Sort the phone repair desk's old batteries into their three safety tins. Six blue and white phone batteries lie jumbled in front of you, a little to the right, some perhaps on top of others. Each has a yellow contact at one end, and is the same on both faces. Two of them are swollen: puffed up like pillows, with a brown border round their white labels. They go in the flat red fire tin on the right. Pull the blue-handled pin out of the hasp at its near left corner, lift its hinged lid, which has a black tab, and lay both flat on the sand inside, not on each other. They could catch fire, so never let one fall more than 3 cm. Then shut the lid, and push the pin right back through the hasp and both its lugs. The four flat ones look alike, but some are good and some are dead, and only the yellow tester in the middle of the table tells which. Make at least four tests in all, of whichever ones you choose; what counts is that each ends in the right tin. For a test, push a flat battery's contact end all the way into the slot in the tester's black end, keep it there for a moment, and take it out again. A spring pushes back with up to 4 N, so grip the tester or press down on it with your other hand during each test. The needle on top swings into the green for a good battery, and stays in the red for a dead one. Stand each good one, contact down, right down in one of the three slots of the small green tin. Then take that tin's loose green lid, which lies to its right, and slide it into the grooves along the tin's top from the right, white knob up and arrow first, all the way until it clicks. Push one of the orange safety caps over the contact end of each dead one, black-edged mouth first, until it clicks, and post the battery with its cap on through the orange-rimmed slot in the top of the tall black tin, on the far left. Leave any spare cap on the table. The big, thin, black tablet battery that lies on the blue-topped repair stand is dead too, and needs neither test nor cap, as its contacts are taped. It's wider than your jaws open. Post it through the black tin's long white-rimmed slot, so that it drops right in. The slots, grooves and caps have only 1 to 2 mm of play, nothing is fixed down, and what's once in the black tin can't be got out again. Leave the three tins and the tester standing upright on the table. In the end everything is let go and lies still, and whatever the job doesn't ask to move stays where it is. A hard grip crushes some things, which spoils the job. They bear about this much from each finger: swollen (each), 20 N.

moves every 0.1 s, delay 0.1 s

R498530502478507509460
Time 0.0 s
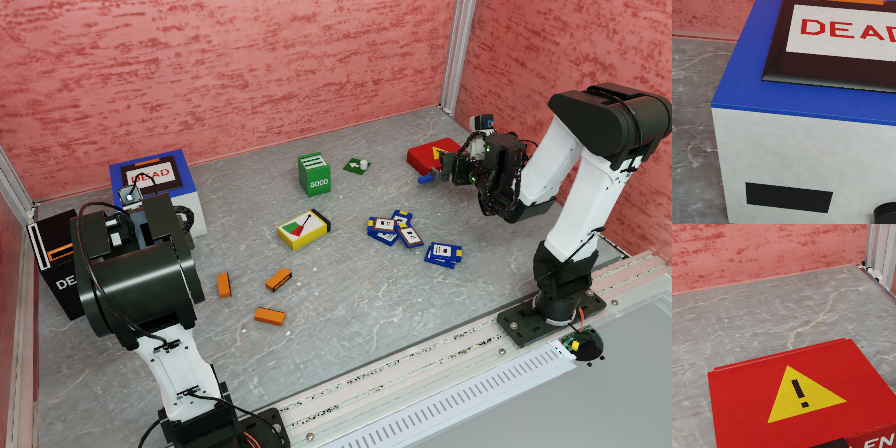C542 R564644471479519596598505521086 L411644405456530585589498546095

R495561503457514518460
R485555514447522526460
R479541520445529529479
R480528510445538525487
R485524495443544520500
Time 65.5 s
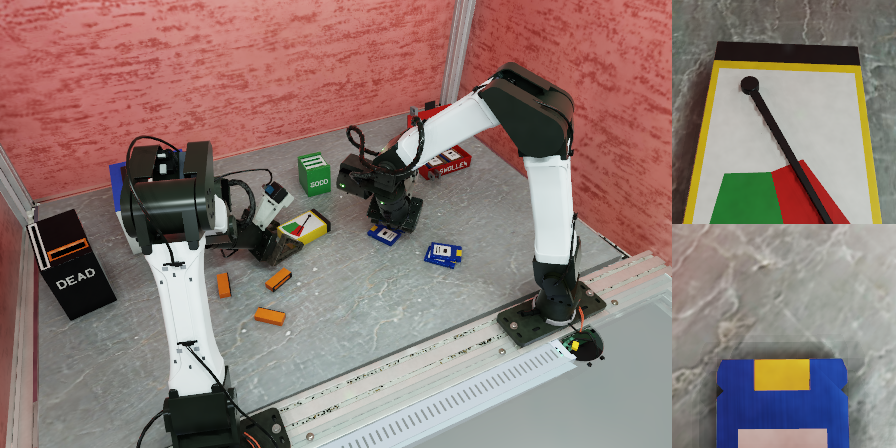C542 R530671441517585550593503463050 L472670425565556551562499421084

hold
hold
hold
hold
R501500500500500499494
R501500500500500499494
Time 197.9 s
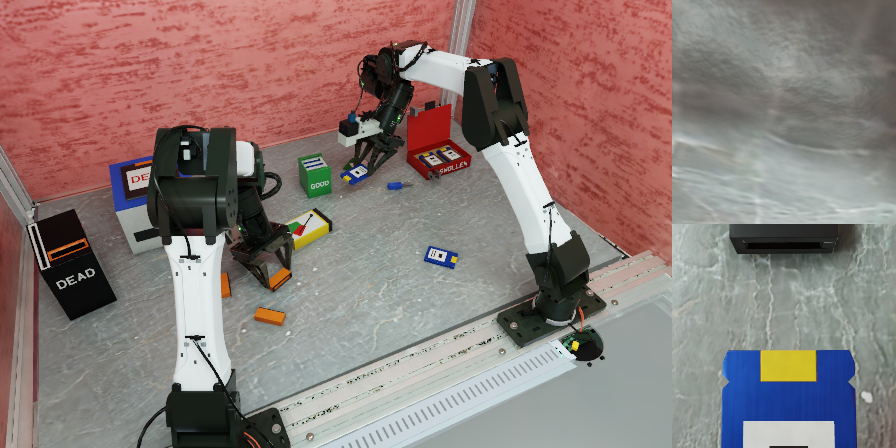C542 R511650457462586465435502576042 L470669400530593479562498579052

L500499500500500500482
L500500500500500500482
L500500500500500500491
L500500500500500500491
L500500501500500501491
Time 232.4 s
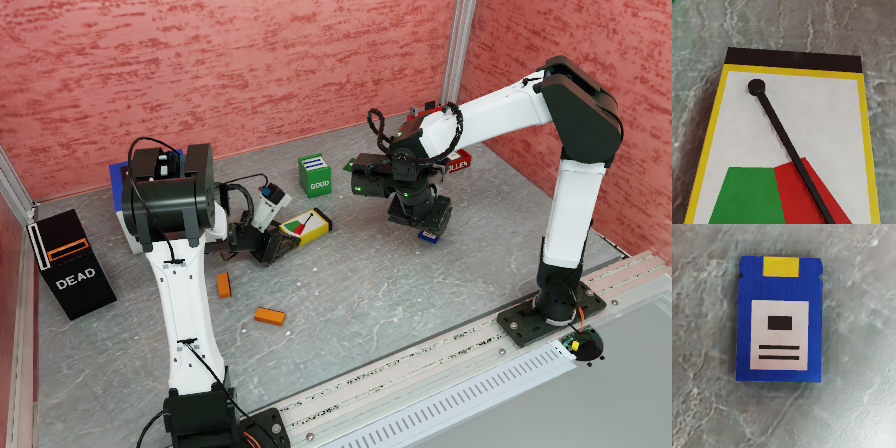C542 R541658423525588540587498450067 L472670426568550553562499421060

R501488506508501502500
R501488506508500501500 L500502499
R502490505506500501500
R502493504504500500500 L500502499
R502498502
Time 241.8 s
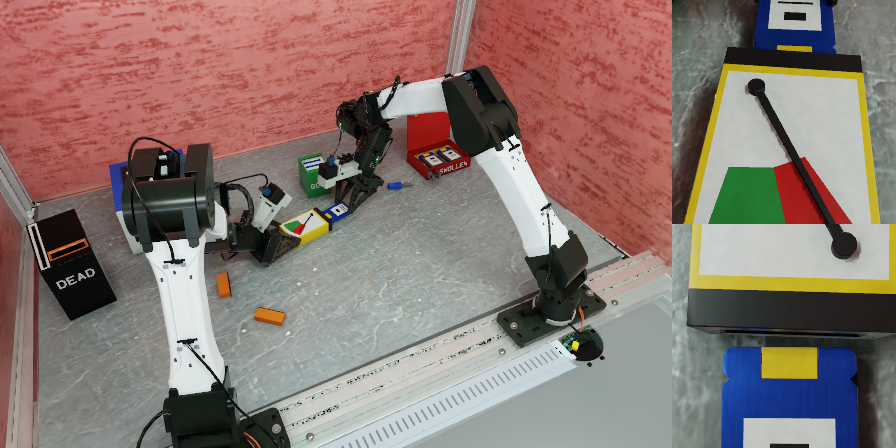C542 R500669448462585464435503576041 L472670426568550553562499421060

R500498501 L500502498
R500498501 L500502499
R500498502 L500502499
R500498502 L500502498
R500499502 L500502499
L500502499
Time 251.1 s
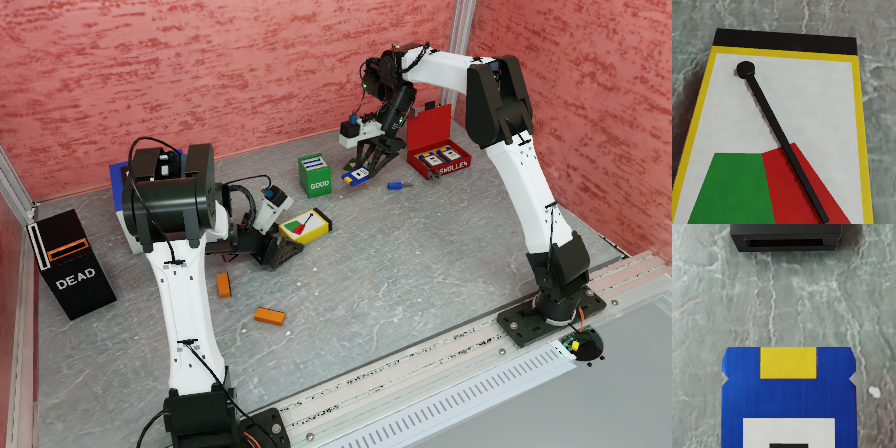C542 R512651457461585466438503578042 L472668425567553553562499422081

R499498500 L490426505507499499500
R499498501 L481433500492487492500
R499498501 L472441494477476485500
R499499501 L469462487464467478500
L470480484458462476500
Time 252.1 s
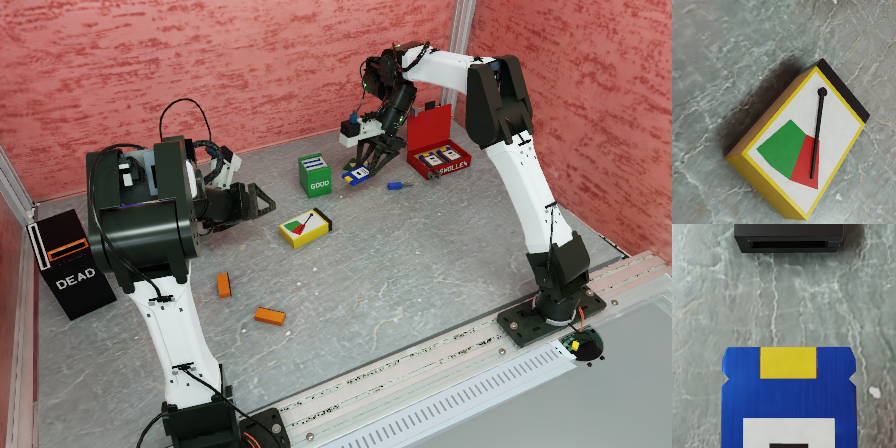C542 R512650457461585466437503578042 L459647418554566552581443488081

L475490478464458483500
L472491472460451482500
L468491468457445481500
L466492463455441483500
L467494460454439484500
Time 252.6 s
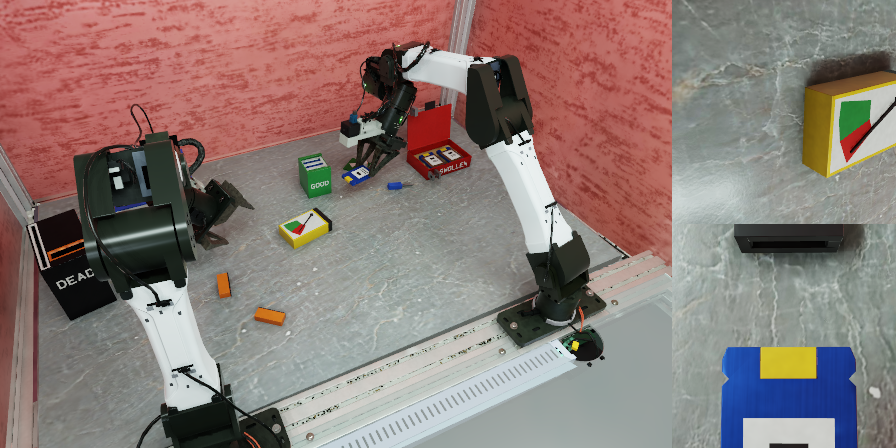C542 R512650457461585466437503578042 L450646411544579542553439559081

L470498456453440486500
L473502454453441488500
L476507458456448491500
L480512461459454492500
L484511469468466495500
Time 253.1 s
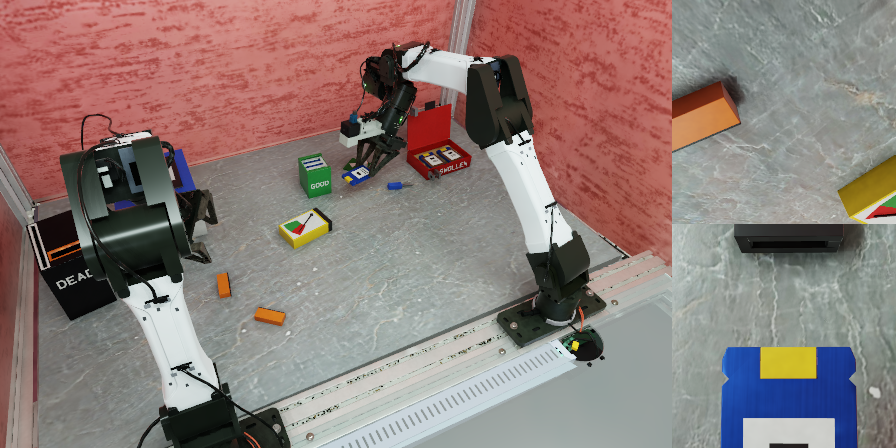C542 R512650457461585466437503578042 L439649401535591521488482598081

L487506476476475497500
L491500484485485500500
L494496489491491501500
L496494492494494501500
L496494493496496501500
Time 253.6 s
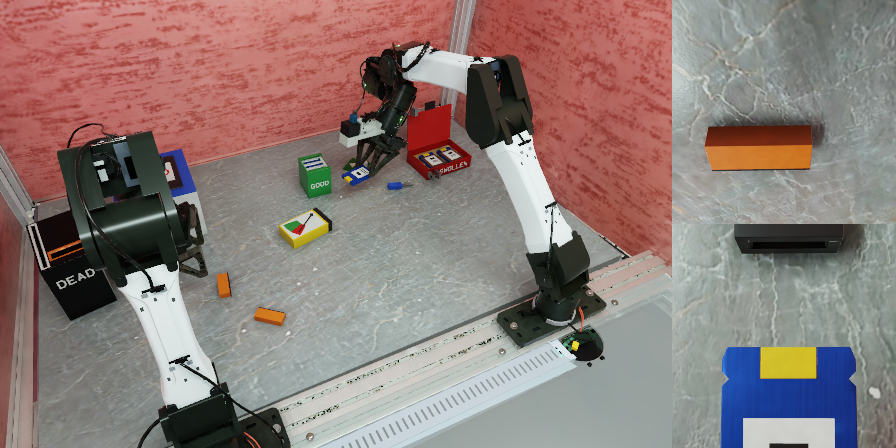C542 R512650457461585466437503578042 L437652398535592514474495596081

L496494493496496502500
L496494494496497502500
L496495495497498501500
L497495496
L499498497
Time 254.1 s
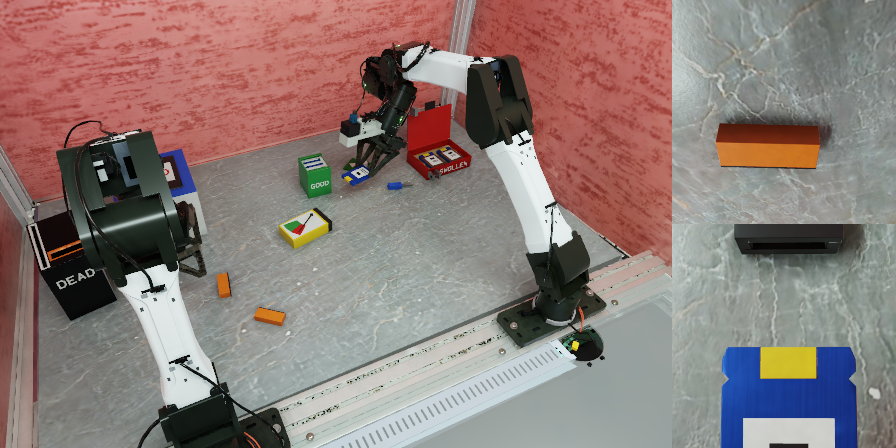C542 R512650457461585466437503578042 L436650397534593512471498596081

L500499498
hold
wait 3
L504505502
L508512502
L514524503501499501500
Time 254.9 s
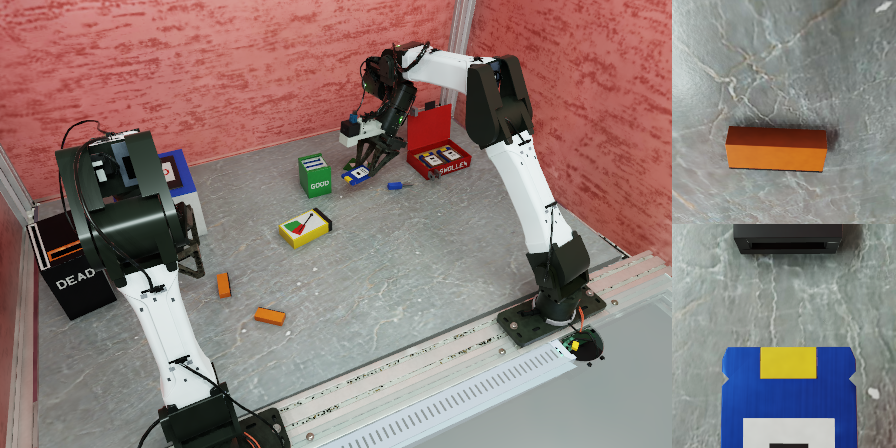C542 R512650457461585466437502578042 L436651397534593512471498596081

L520535502
L518534504
L512529507503498501500
L504524509503498501500
L502524506
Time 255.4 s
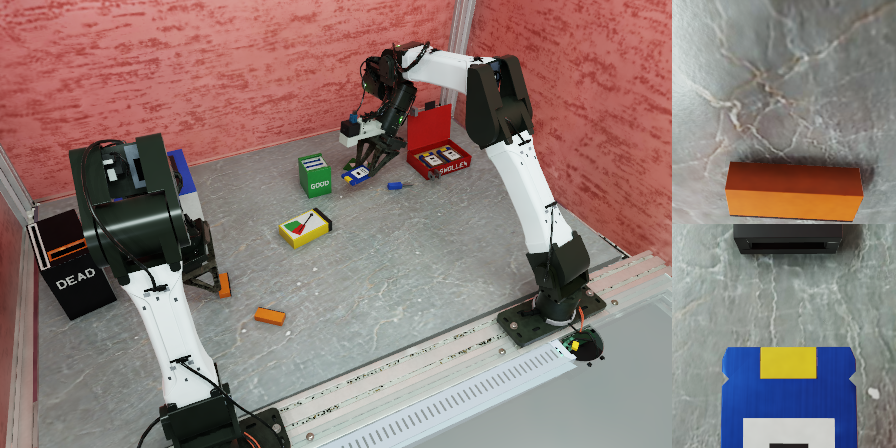C542 R512650457461585466437503578042 L441661397533593512470498595081

L502523504
L504525501
L504522500
L504518499
L504514499
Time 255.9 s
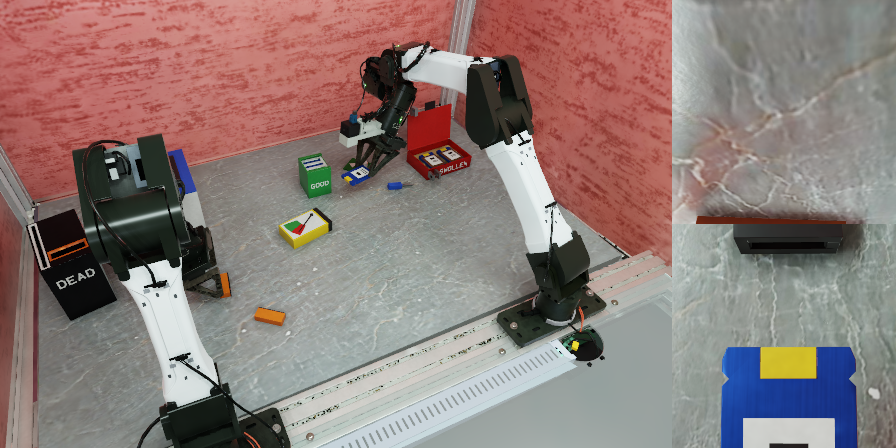C542 R512650457461585466437503578042 L441666398533593514469497595081

L504511498
L505511497
L505511497
L505510496
L505509496
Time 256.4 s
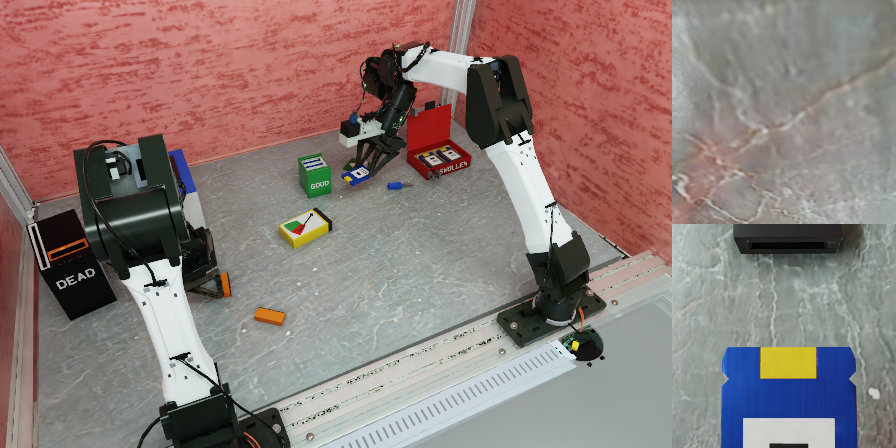C542 R512650457461585466437503578042 L441668398533593514469497595081

L503505498
hold
hold
hold
hold
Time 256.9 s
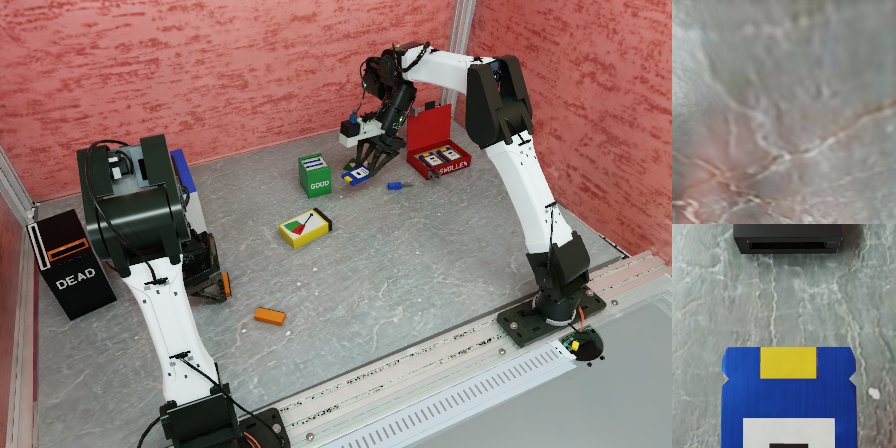C542 R512650457461585466437503578042 L442669398533593513469498595081

L500499500500500500491
L500499500500500500491
L500500500500500500482
L500500500500500500482
L500500500500500500482
L500500500500500500482
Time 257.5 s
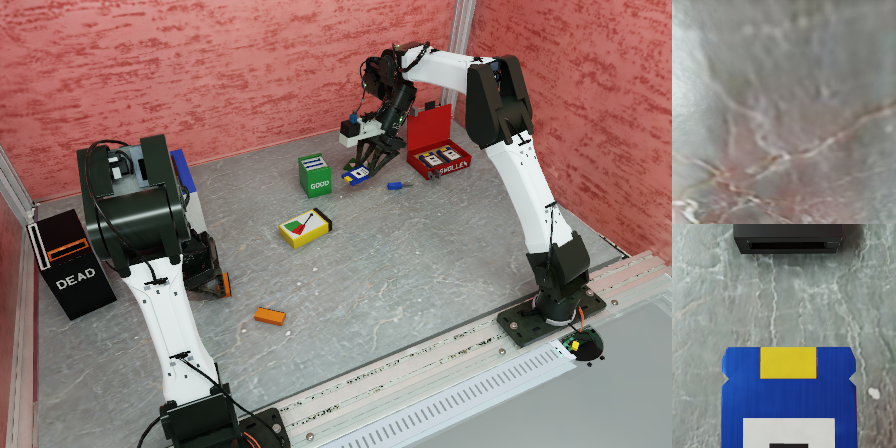C542 R512650457461585466437503578042 L442669398533593513469498595053

L500500500500500500482
L500500500500500500482
L500499500500500500491
L500500500500500500491
L500500500500500500491
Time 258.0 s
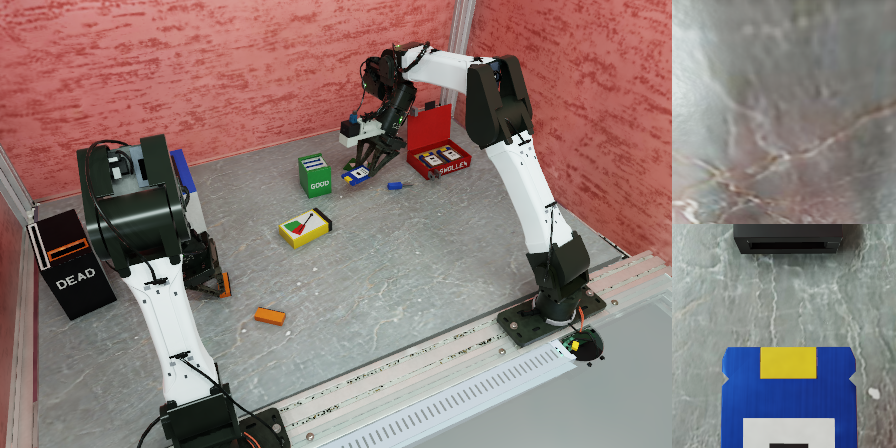C542 R512650457461585466437503578042 L442669398533593513469498595051

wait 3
R480493509502510510500 L499494502501500500490
R460486518504520519500 L498489504502500500490
R442468526503528531500 L498479506503500501490
R428441533505532541500 L497470509505500501490
R433416504499529549500 L500455534524509502490
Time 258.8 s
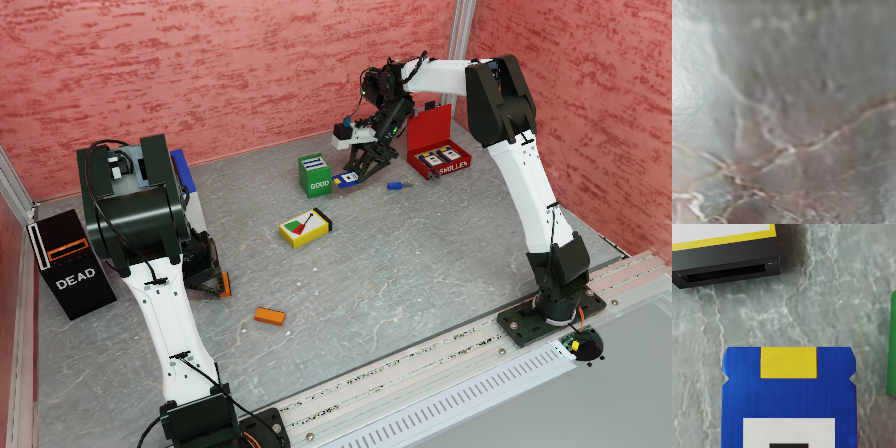C542 R502654461442577474457497590042 L442668398533593512469498595051

R446405472492524553500 L504443557542518502490
R470407442485513550500 L512430568559527505490
R483408433484506548500 L519422570569533508490
R499417428484499543500 L526414557573536512490
R510425426485494538500 L529406548576537516490
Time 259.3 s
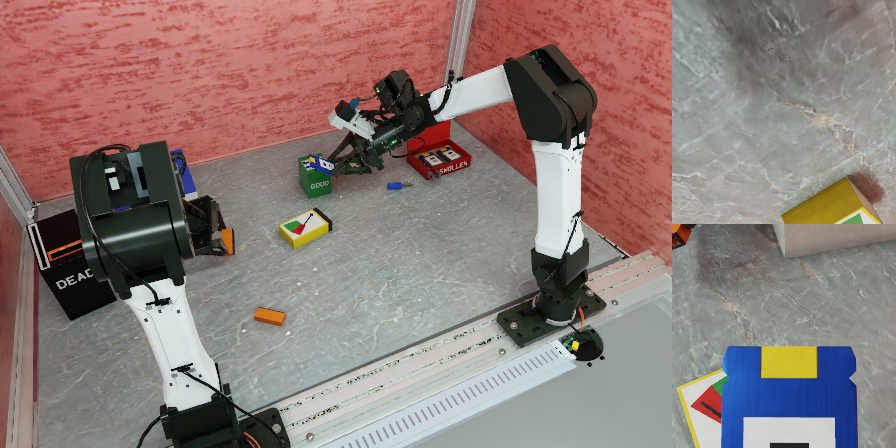C542 R493635439410537479479506598042 L447648413538576552493446584051

R520434426488490533500 L532397534578538521490
R527441426490488529500 L535389522580538524490
R533451429493487524500 L538386504580537528490
R536460432495487520500 L541386489581535531490
R532471443496491514500 L544393470580533534490
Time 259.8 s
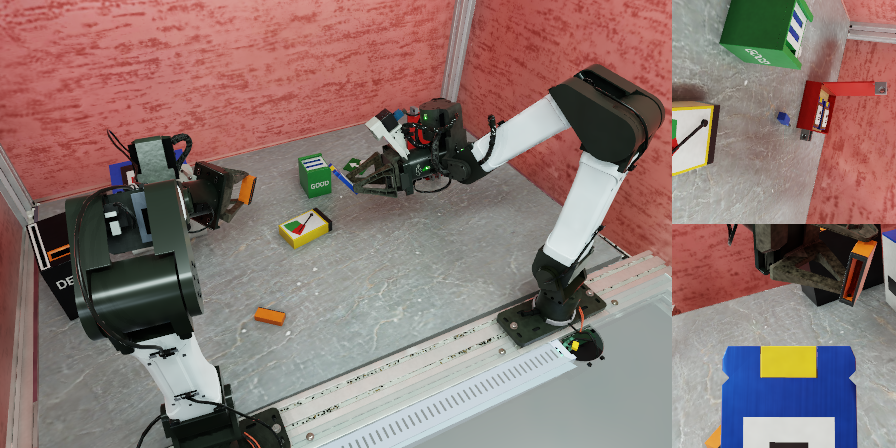C542 R505624410408507462464522591041 L460620415555531578532406514051

R527481451496494510500 L546399456580532536490
R512480466499498508500 L545410443579529537490
R500478477501500506500 L545421433578526537490
R488471486503502507500 L539441432570520535490
R482469491504504506500 L534455435563515532490
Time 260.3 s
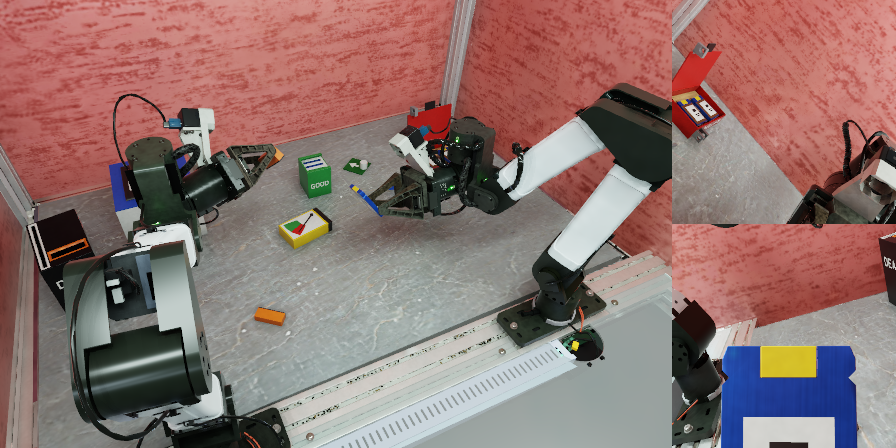C542 R511621394412500453454527585041 L475599396576495565552444435051

R479467494505504507500 L529468451551509526490
R479465496505504507500 L526478466541504520490
R484469498505504507500 L526487485529502513490
R489473499505504507500 L526493497521500508490
R493478502504505507500 L525496505515499505490
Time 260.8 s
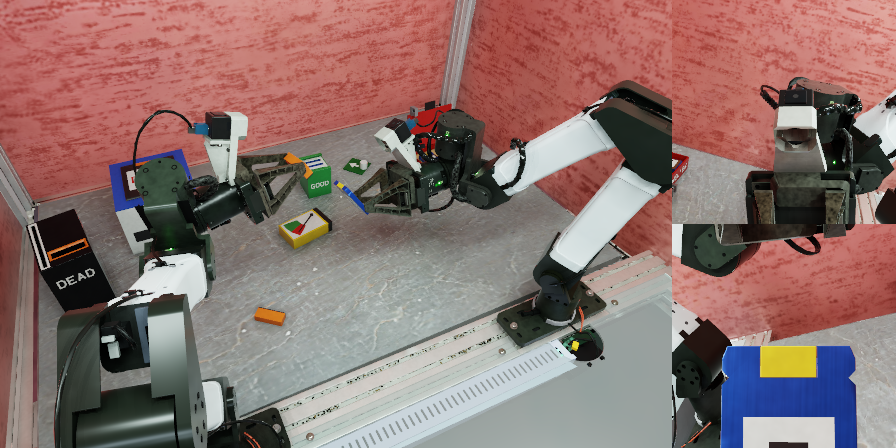C542 R505615390413500450451525584041 L487596385585489551549483414051

R496480503504505507500 L523499508511498503490
R497481504504505507500 L516498507509498502490
R498481504505505507500 L510496506509497502490
R498480504505505507500 L503491504509497501490
R498481504505505507500 L500488501510497501490
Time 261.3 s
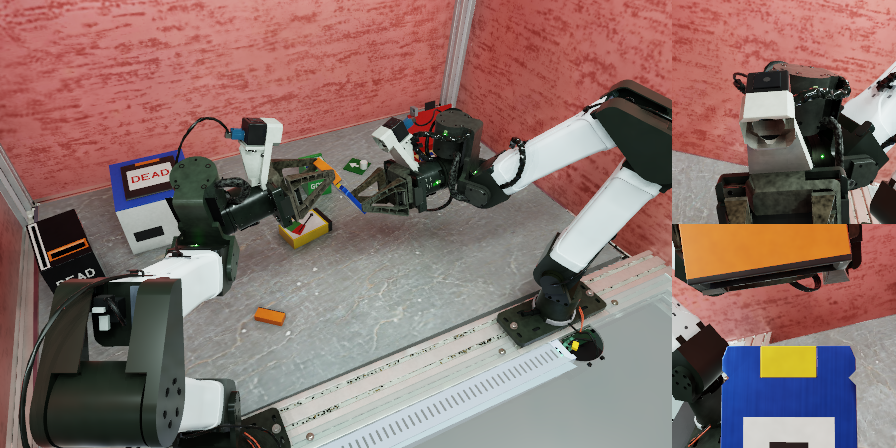C542 R504614390413499451453525585042 L495600387587490548546485413051

R498482503504504506500 L498487500510497501490
R498487502503503505500 L498486499510497501490
R499492502502502503500 L498486499510497501490
R500496501 L498486498510497501490
R500498500 L499486498509498501490
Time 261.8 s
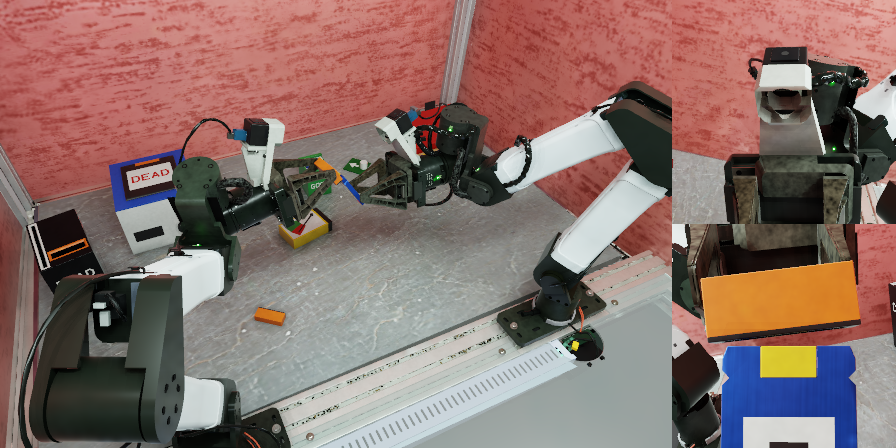C542 R503611391411497454455520587042 L494600388586489549548487413051

L499488497507499500490
L500490498505499500490
L500494499503500500490
L500496500
hold
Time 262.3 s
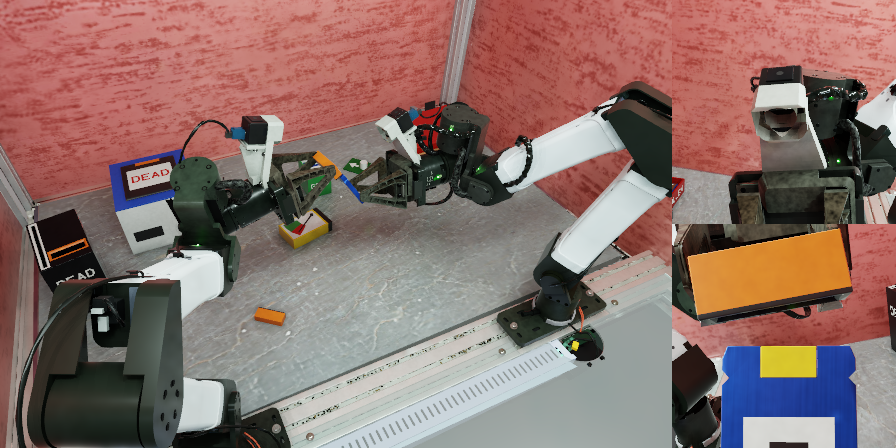C542 R503610391411497454455520587042 L494597387586486549549493413051

hold
hold
hold
hold
hold
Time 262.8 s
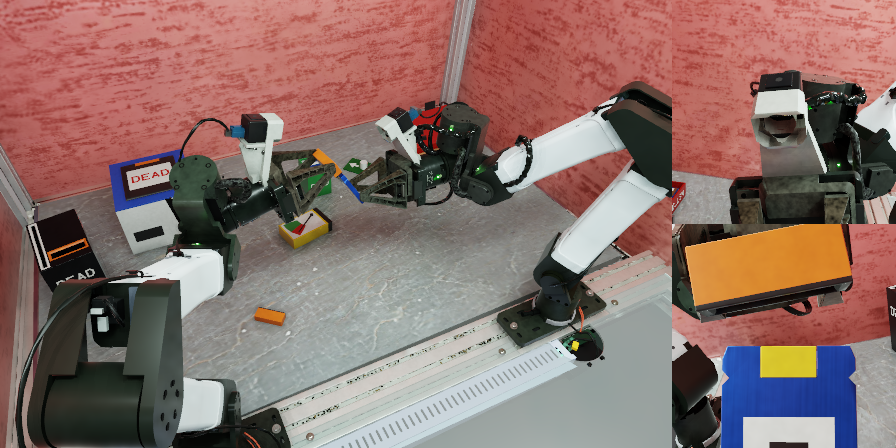C542 R503610391411496454455520587042 L494596387586486549549493413051

hold
R500499500 L501504499
R499498500500500501500 L501505499498502501490
R499496500500501502500 L502506498498502501490
R499496500 L502508498498502502490
R498496500 L502508498498502502490
R498496500499501502500 L502509498498502502490
R498496500 L502508498498502502490
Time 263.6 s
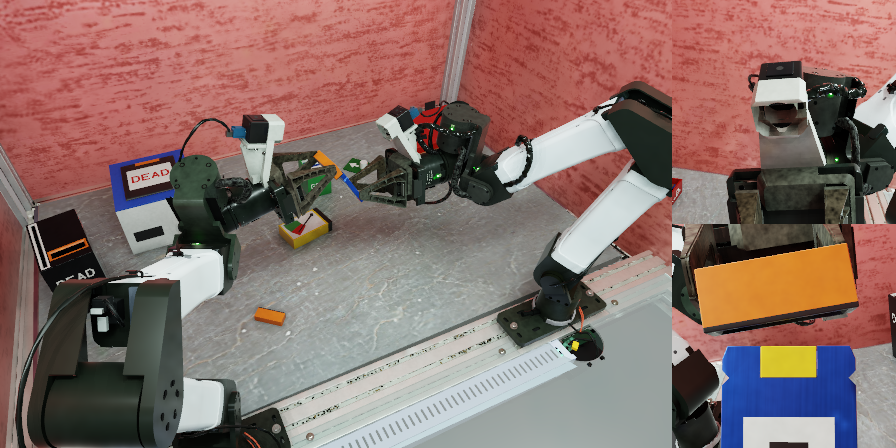C542 R503608390411495454454518587042 L495598387587487548548493412051

R498496500 L502508499
R498499500 L501507499
R497499499 L501507500
R497499497500501501500 L501507499497501501490
R497499496501501502500 L502508498496502500490
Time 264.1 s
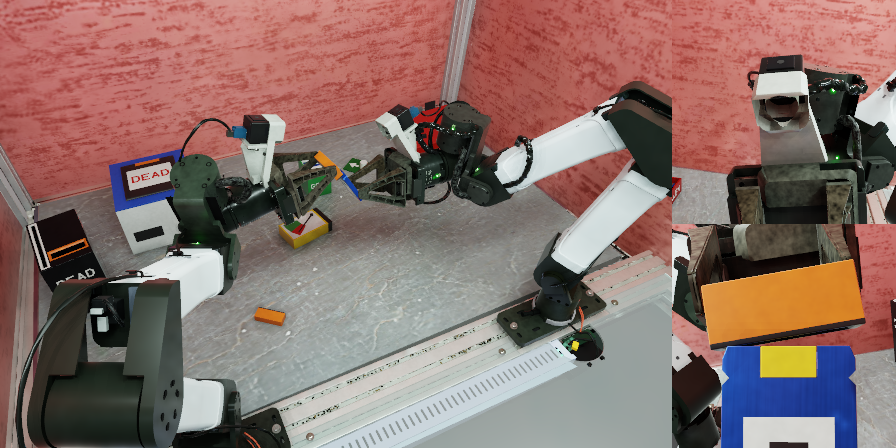C542 R503608389411494454454518587042 L495597387587487548548494412051

R498498496503500503500 L502508497495503500490
R498497496504500504500 L503508496493504499490
R499496495505500505500 L503509496492505499490
R499496494506500505500 L504509495491505498490
R499496496506500505500 L503509496492505499490
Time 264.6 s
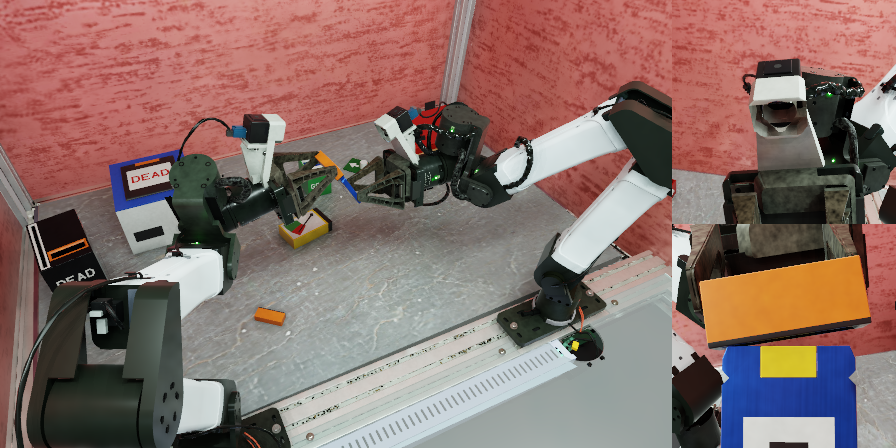C542 R502608387412494453452517586042 L495597386588487546545493411051

R499496498505500505500 L502509497492504499490
R500497500504501504500 L502508499494502499490
R500497500503501504500 L501507500494502499490
R500497501503501504500 L501507500495501499490
R500497501503501503500 L501507500495501499490
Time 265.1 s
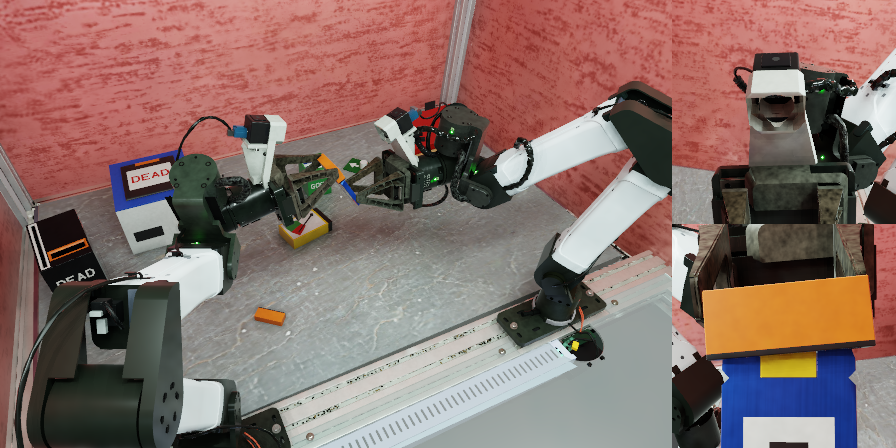C542 R502608386412493453452514587042 L496597385589488544543490410051

R501497501503501503500 L501507500495501499490
R501498501502501502500 L500507501496501500490
R501498501 L500507501497501500490
R501498500 L500506500
R501498500 L501505499
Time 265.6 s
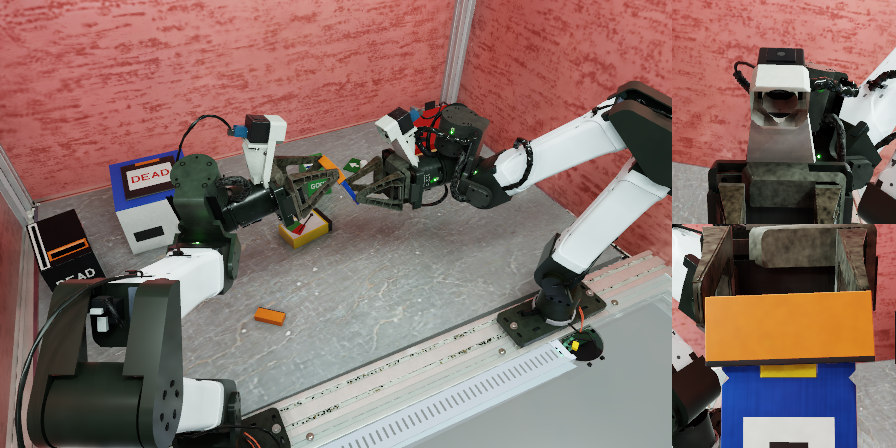C542 R502607387412493453452512587042 L496598385590489543542487410051

R501498500 L500503499
R501498500 L500503499
R501498500 L500503499
R500496501501501503500 L501503498498501500490
R499493501502502504500 L501503497498502500490
R498490501503502505500 L502504497497503500490
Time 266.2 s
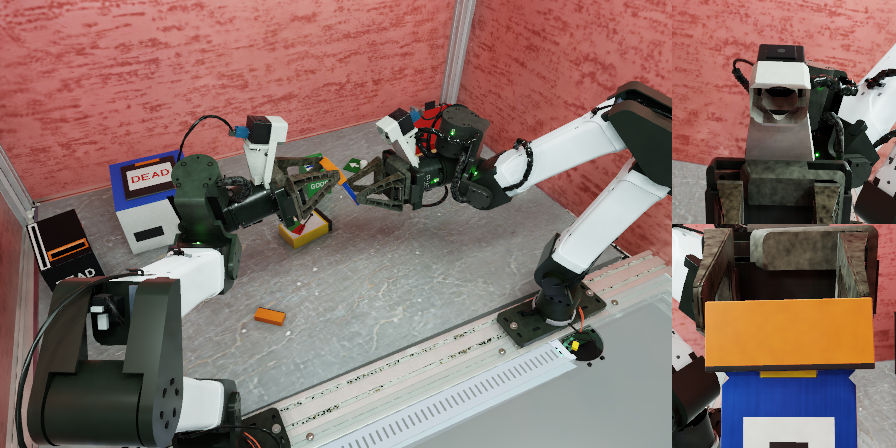C542 R502608386412493453453511587042 L496598385590489543541487410051

R497488500503502506500 L502504497497503500490
R497486500503503507500 L503505497497503501490
R496485500503503507500 L503506497496503501490
R497485500502503507500 L503507498496503501490
R497486500502502507500 L502506498497503501490
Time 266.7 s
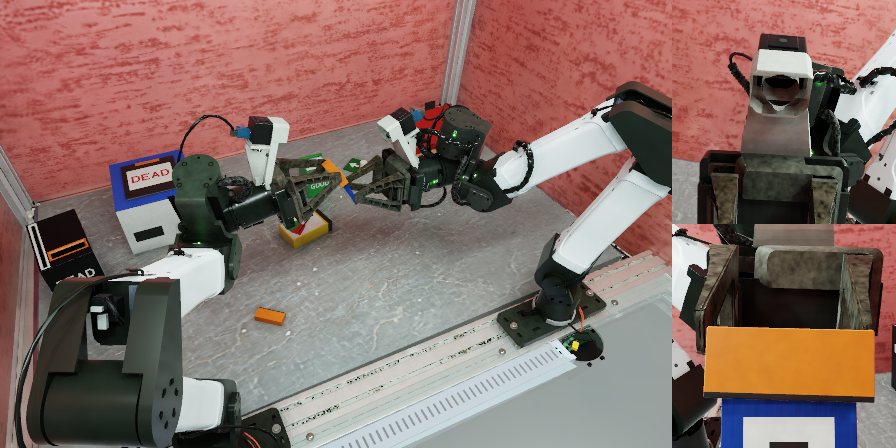C542 R501606385412490454453508588042 L497598384591489541539486409051

R497486500502502506500 L502506498497503501490
R497486500502502506500 L502507499496502501490
R498487500502502505500 L502508499495502501490
R498487500501502505500 L502508499495502501490
R498488500501501505500 L502508499495502501490
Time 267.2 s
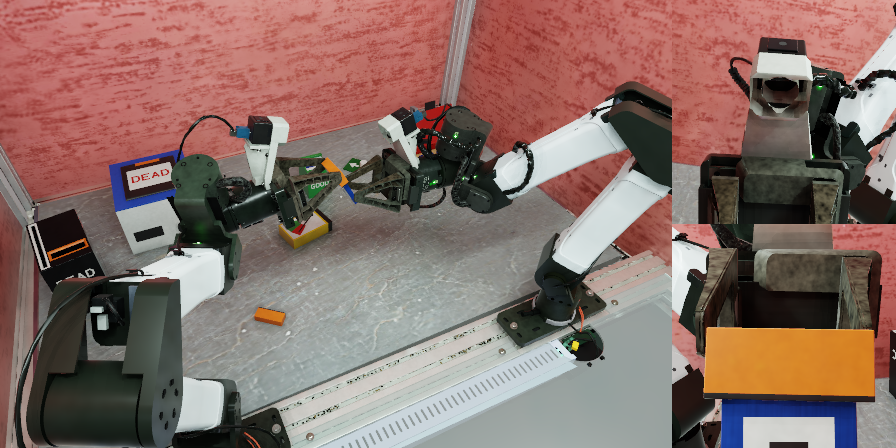C542 R501606385412489454454507588042 L497598383591489540539488409051

R498488500501501505500 L502508499495502501490
R498488501502501505500 L502508500495502501490
R498489501502501505500 L502509500495502501490
R498490501502501504500 L502510500494502501490
R499490501501501504500 L502510501494502501490
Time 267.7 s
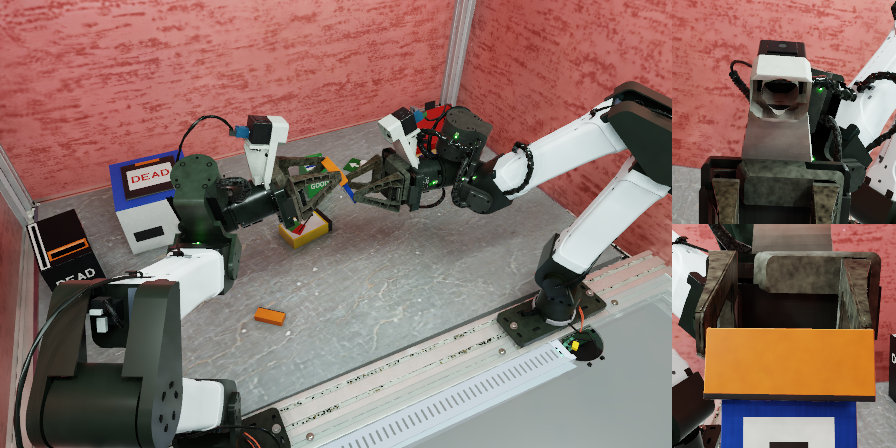C542 R501605385412488455454506588042 L497597383591488540539489409051

R499491502501501503500 L502510501493502501490
R499491502501501503500 L502511501493502501490
R499493502501501502500 L502512501493502501490
R499493502 L502513501492502501490
R499493502 L502513501492502501490
R502496499501498501521 L501506501497501500490
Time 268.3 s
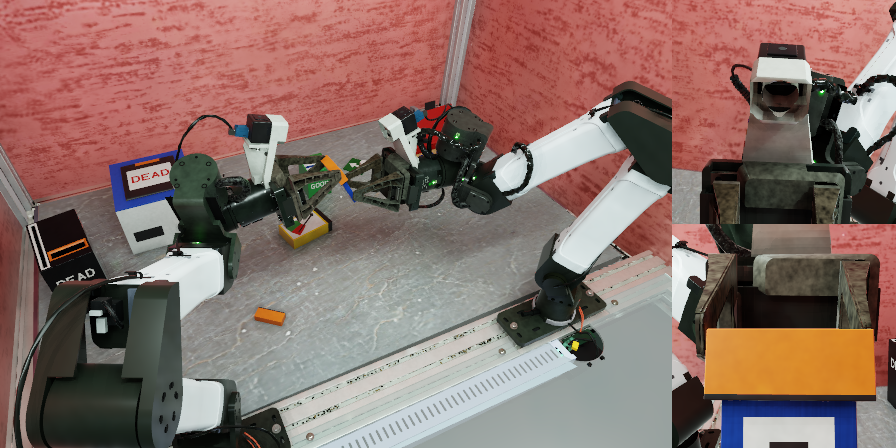C542 R501604385412487455454506589042 L497597383591488540539490409051

R505500496500496500521 L500500500500500500490
R514509499498495497514 L500498501
R521538502493494485500 L499485500507498499490
R524554509490496479500 L499482500509498499490
R526561512488497476500 L499482500509498499490
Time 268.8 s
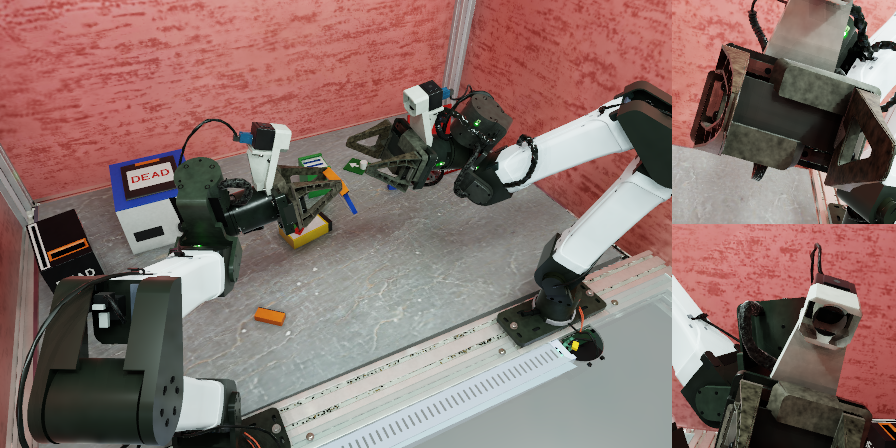C542 R506590387415474454457485589062 L497601383592492539537483409051

R519561509486497475500 L499482500509498499490
R512560507485496475500 L499482500509498499490
R505559502484495476500 L498483500508498499490
R501559500483495476500 L498485501507498499490
R499558499482494476500 L499487501505498499490
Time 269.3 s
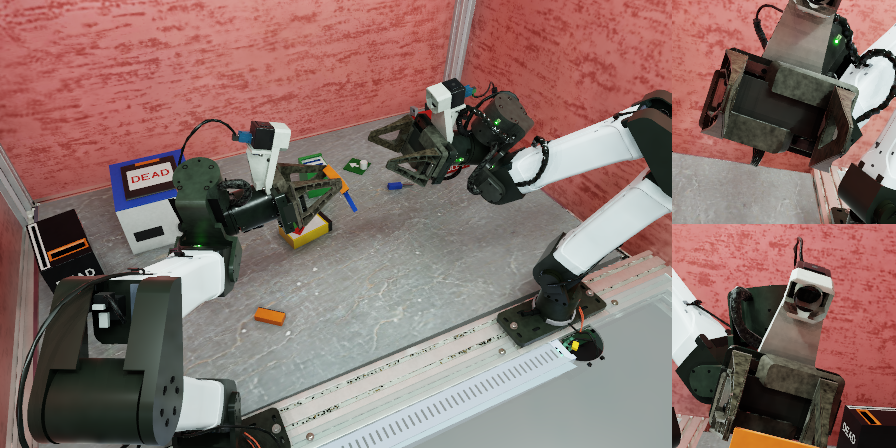C542 R512591390414475456459482590062 L497600383592490539537487408051

R498557499482495476500 L499489501504498500490
R497557500483495475500 L499492501
R496559501482495475500 L499497501
R496554502483496476500 L500502502
R495545502485497479500 L500505502
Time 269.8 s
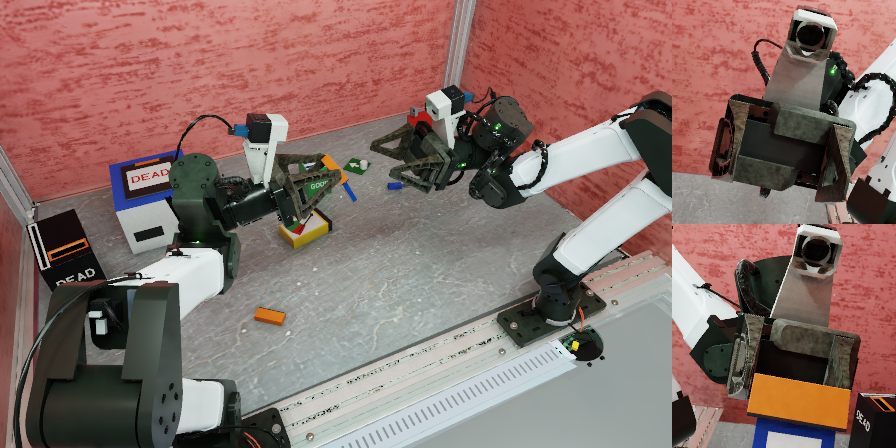C542 R513599389414480454455491589062 L497596383591488540539491408051

R495532503488499484500 L500504502
R495523503490500488500 L500503501
R496518503492500490500 L500502501
R496514503494500492500
R497510503495500494500
